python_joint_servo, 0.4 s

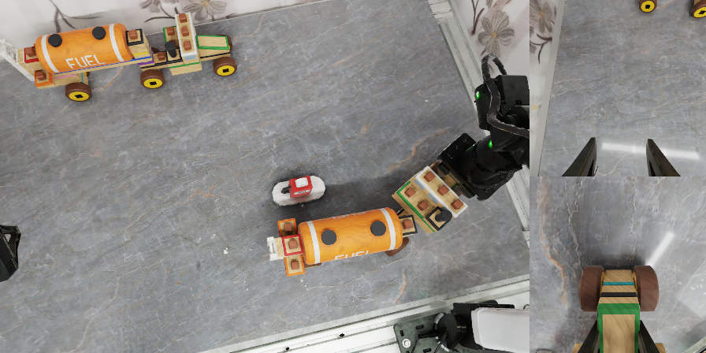R joints -15 92 62 -59 0 48, 264 -373 77, 0 0 -100, -89 -46 0, 31. L joints 12 72 73 -61 4 6, 297 359 235, 50 5 -87, 10 -100 0, 46. Camera 162 7 759, 26 -6 -96, -22 -98 0
right.servo_j([-0.255, 1.606, 1.076, -1.036, 0.000, 0.843])
right.gripper.move(0.031)
left.servo_j([0.204, 1.258, 1.274, -1.070, 0.069, 0.101])
left.gripper.move(0.046)

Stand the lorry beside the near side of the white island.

right.servo_j([-0.285, 1.821, 1.329, -1.063, -0.004, 0.380])
right.gripper.move(0.000)
left.gripper.move(0.047)
